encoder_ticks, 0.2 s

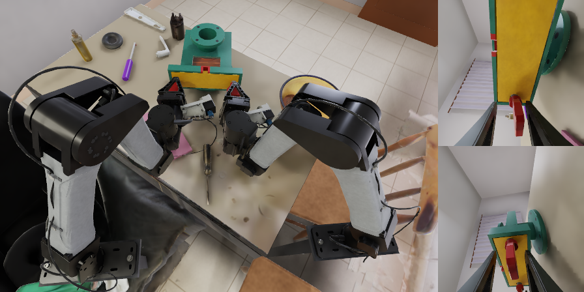R joints 48 132 51 80 54 98, 414 -52 97, 99 -10 0, 2 14 -99, 46. L joints -34 126 39 87 -27 86, 434 109 103, 99 -13 1, 0 -8 -100, 46. Camera -26 46 605, 46 -7 -89, -8 -100 4
2597,3544,2633,2959,2663,3165,46,1658,3482,2491,3042,1743,3025,46

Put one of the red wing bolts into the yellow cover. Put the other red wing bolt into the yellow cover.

2596,3545,2635,2957,2669,2790,65,1664,3485,2483,3041,1745,2646,66
